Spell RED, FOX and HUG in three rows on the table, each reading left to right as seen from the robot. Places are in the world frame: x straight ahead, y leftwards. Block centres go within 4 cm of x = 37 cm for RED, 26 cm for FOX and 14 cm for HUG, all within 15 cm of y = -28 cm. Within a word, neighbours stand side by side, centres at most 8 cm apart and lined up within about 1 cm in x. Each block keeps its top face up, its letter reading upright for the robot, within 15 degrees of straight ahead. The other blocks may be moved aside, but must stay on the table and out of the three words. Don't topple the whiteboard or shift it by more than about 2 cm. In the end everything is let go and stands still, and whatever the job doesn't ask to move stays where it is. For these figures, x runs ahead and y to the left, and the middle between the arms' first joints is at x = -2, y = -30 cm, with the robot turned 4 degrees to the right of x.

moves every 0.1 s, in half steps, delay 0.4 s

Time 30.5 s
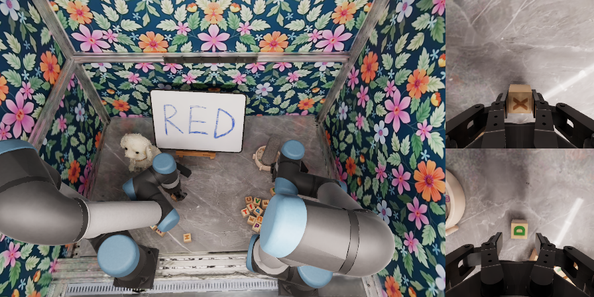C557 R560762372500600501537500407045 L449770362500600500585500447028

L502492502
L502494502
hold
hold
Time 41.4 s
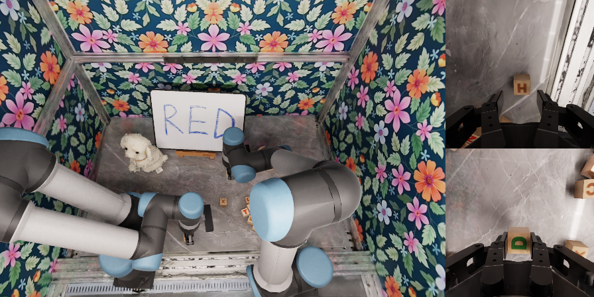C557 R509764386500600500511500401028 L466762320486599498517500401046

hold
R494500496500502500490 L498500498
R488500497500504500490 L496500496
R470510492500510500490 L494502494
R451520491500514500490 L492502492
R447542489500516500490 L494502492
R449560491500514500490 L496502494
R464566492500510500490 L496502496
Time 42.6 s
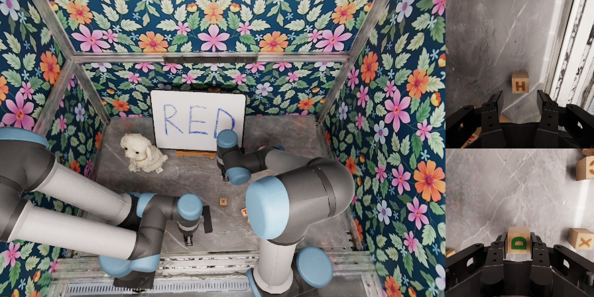C557 R503767385500600500504500400028 L465763319486599498517500401046

R500520494
R500514494498500498518
R500512494498500498518
R500510494498500498518
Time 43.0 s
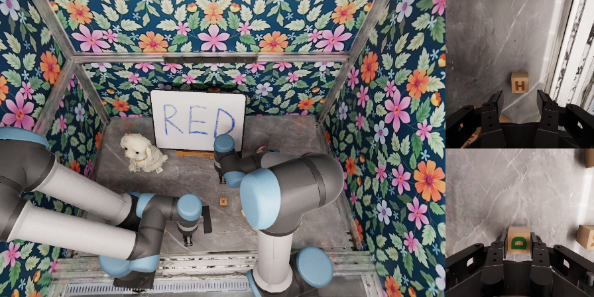C557 R501773385500600501502501400028 L465763319486599498517500401046

R500508496498500500518
R500506496498500500518
R500506498
R500506498
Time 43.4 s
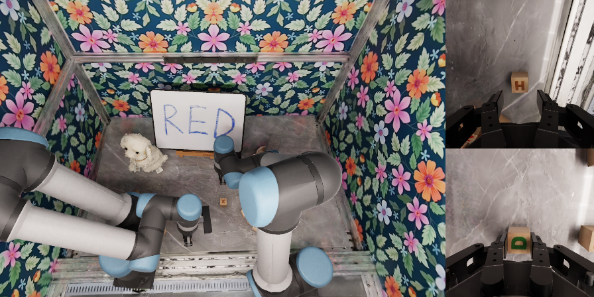C557 R501775385500600501502501400028 L465763319486599498517500401046

R500504498
hold
hold
hold
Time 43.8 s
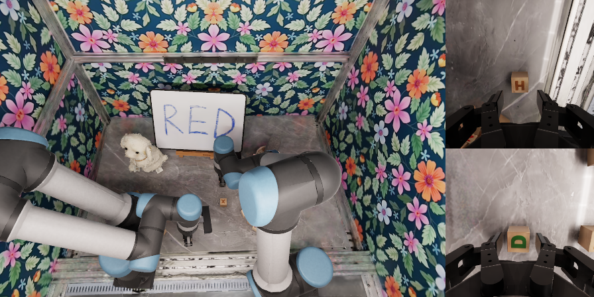C557 R501775385500600500502500400046 L465763319486599498517500401046

hold
R500482500 L502508500500498498500
R500466500 L502516500
R504428500 L502540500
R506394500 L500560500
R535396482 L500570500
R566406467 L500572500
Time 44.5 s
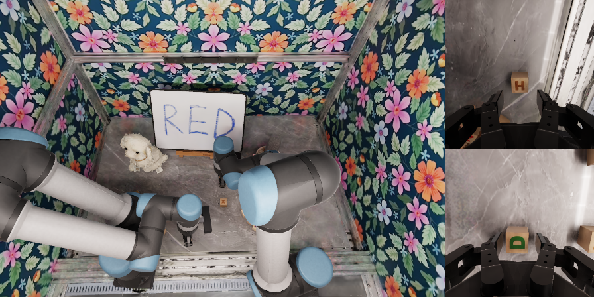C557 R501775384500600499502499400046 L465763319487599498517500402046

R609434440502498500494 L498558500
R644460420502496500494 L498544500
R667478405502496500494 L498528500
R683490396 L498518500
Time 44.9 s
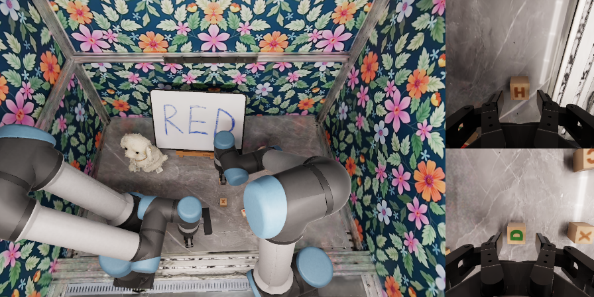C557 R502766384500600499502499400046 L465769319487599498518500402046

R687498392500496500500 L500510500500498500460
R687502392 L500504500500498500460
R667514401500496500500 L500494500500500500460
R648526412 L500488500
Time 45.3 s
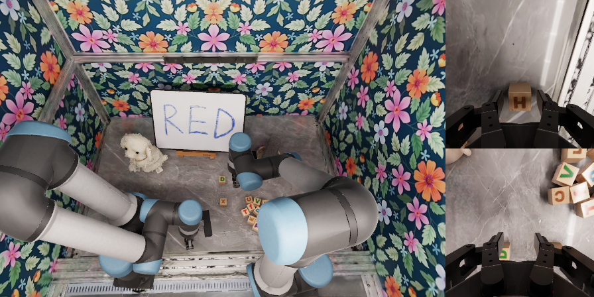C557 R520760374500600500504500400040 L465775319487599498518500402046

R609526434 L500460500500500500466
R576524452 L502434500500500500472
R547516472 L502422500500500500472
R525510483 L502418500500500500472
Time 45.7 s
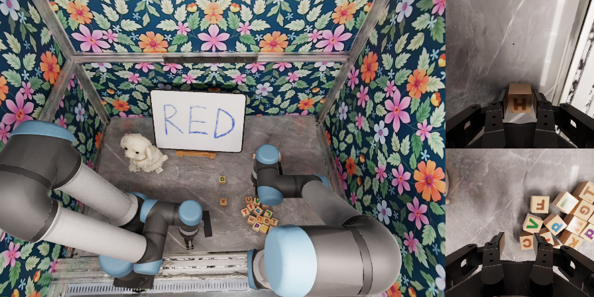C557 R542760362500600499505499400040 L465775319487599498518500402028

R514506491 L502436500
R508502496 L502456500
R504500498 L502474500
L502486500
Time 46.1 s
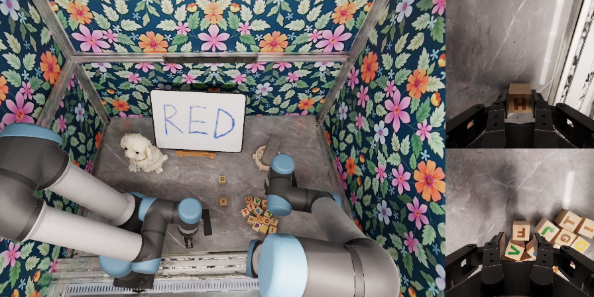C557 R550763357500600499506499400040 L465768319486599498518500402028

L502492500
hold
hold
L502504500
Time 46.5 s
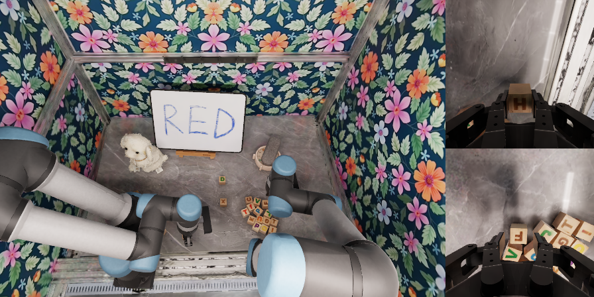C557 R551763356500600499506499400040 L465763319486599498518500402028

L502506500
L500506500
L500504500
L498504500
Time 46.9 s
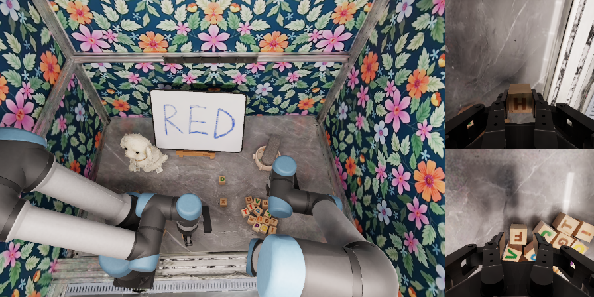C557 R551763356500600500506500400040 L465762319487599498518500402028

hold
hold
hold
hold
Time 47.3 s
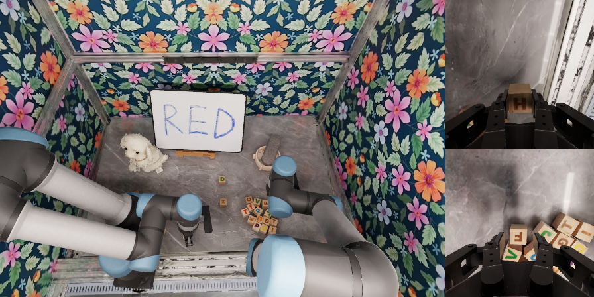C557 R551763356500600500506500400040 L466763319487599498518500402028

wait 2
R504500502 L500498502500492498490
R508500502 L502498504500484498490
R520512503 L507498512502452496490
R532522504500502500500 L513500519502424496490
R534544504 L519500527502394494490
R532564502500504500500 L524500533502374494490
R522570501 L528498535500360496490
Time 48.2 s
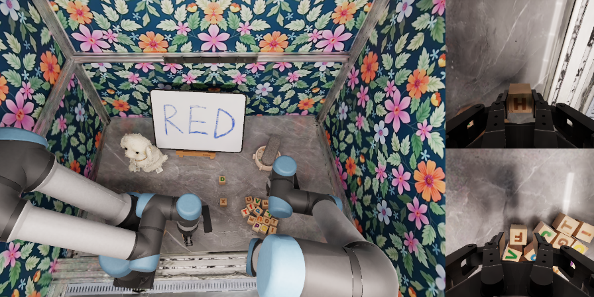C557 R552763356500600500506500400040 L465763319487599497522500403028

R514570499 L530498536500354496490
R508556498 L530502538496352498490
R504540498 L530506538496352500490
R498526496 L526528533494374500490
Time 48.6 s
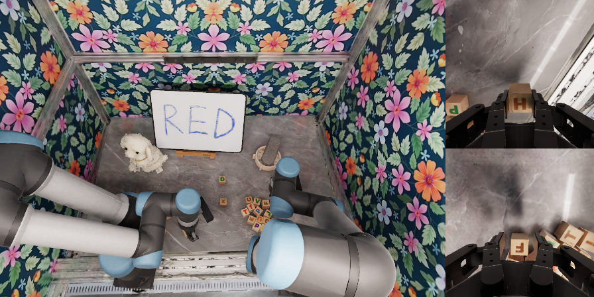C557 R555768357500600500505500400040 L467763322491599494556500417028

R494514496 L524550529494396502490
R482508497 L517562519496428500490
R470504496 L511568511496456500490
R462502494 L506556506498476500490
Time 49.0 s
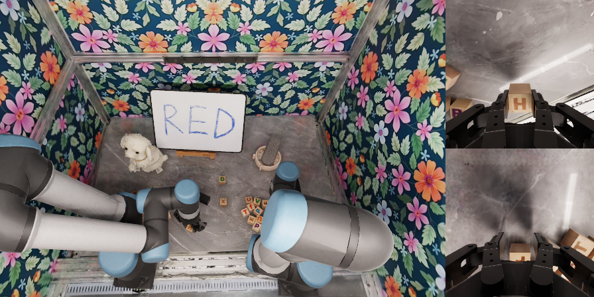C557 R556775357500600500504500400040 L469764326496599489594499465028

R456502496 L502542504500488500490
R462500498 L502526502
R470500500 L502516502
R480502499 L502510500500498500518
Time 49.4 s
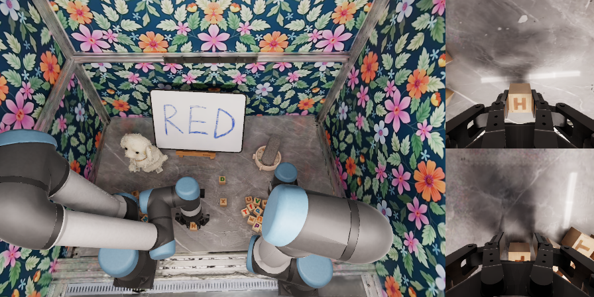C557 R554776356500600500504500400040 L472770329500599486600500499028

R488502501 L502508500500500500518
R494502500502500500460 L502504500500500500518
R496500500502500500460 L502504500500500500518
R498492500502500500460 L502502500500500500515
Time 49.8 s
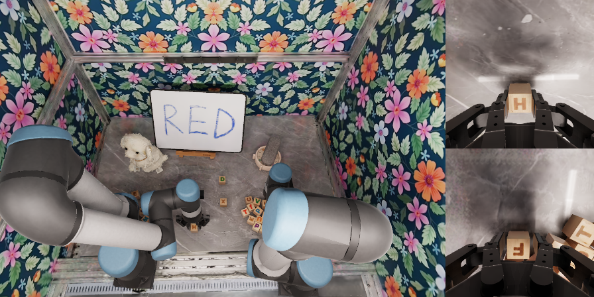C557 R550776356500600499504499400040 L472774329501599486600500502028

R498486500
R498460500500500500469
R500434500500500500472
R500422500500500500472
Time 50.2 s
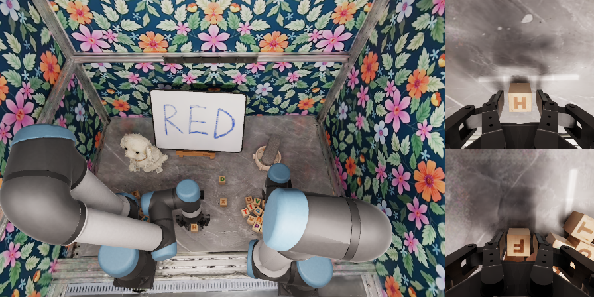C557 R549776356500600500504500400031 L472775329501599486600500503046

R500418500500498500472
R500438500
R500458500
R500476500
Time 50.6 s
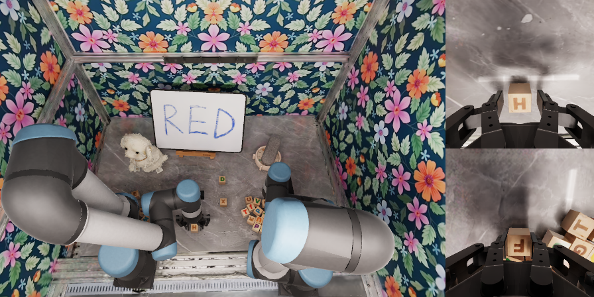C557 R549771356500600500504500400028 L472775329501599486600500503046

R500486500
R500492502
R500496502
hold
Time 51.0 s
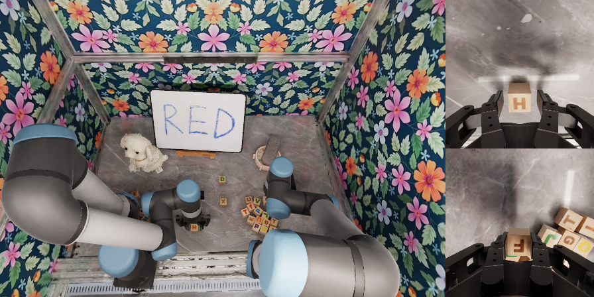C557 R549765356500600500504500400028 L472775329501599486600500503046

hold
hold
hold
R488498501500508500490 L500486500
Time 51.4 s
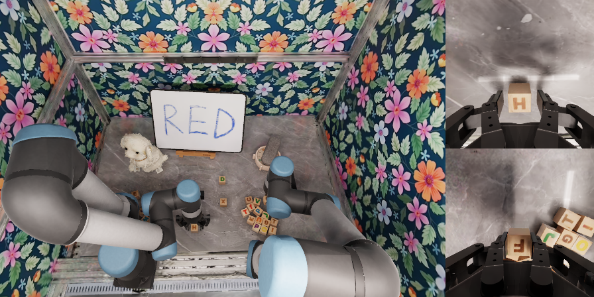C557 R549764356500600500504500400028 L472775329501599486600500503046

R478494499500514500490 L500472500
R432484500500540500490 L498434502
R392474500500564500490 L498404502
R350474498500590500490 L473400515498498502500
R320478497500606500490 L447408527494494504500
R302484496498618500490 L402434549490490509500
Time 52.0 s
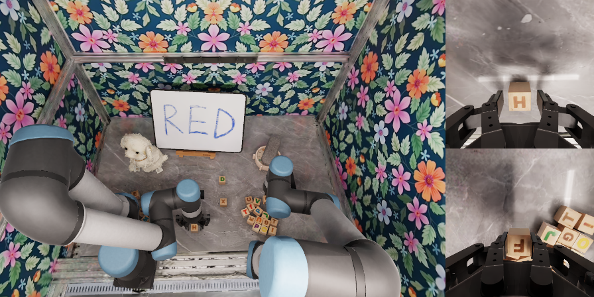C557 R547763356500600500501500400028 L472773329501599486600500503046

R289492495498624500490 L369458567489486511500
R277496496498630500490 L342476580489482513500
R267500494498636500490 L326488587491480514500
R259502494500642500490 L318494592497478512500
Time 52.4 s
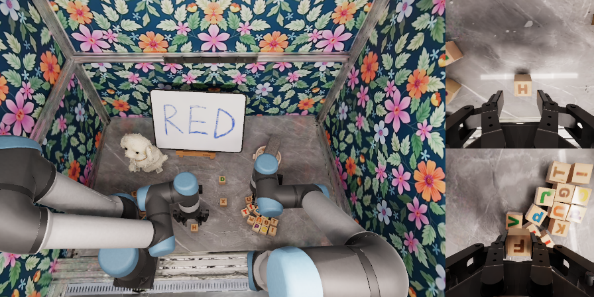C557 R533760357500600501471501404028 L469763331500599485600501504046

R251504495500646500490 L315498594503478510500
R255520495500642500490 L311500594510478507500
R261536494500638500490 L311500596518478505500
R303564494500614500490 L313504594526478503500
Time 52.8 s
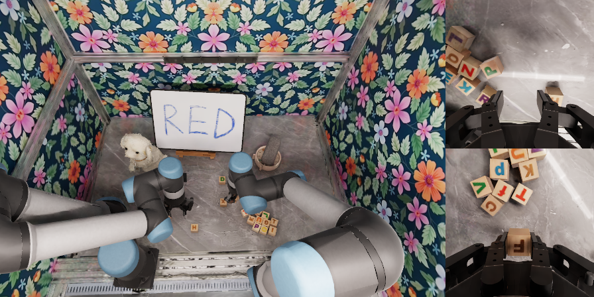C557 R508759357500600500429500430028 L450759341495598481599507511046

R345590494500590500490 L317506594534480498500
R396598493500562500490 L338516584538482496500
R440596495500536500490 L358526573540484494500
R470574496500518500490 L395526552532488496500
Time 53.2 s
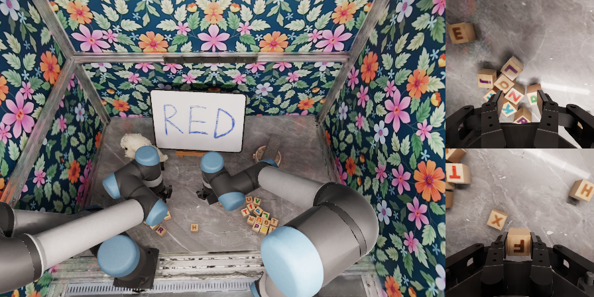C557 R488760357500600500406500466028 L430759351495599484598509520046

R486554497500508500490 L426524534524492497500
R494534498 L453516518514496497500
R500522498 L472510509508498500500
R502516498498502498518 L484508503
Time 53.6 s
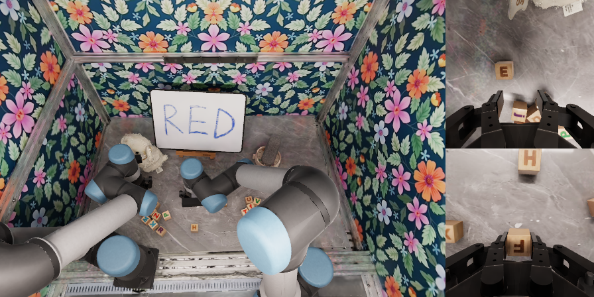C557 R473770356500600500400500495028 L411760362497600498596503528046

R502512496498502498518 L492506500
R502510496498502498518 L496504498
R502506498498500498518 L496504498
R502506498500500500518 L498504498
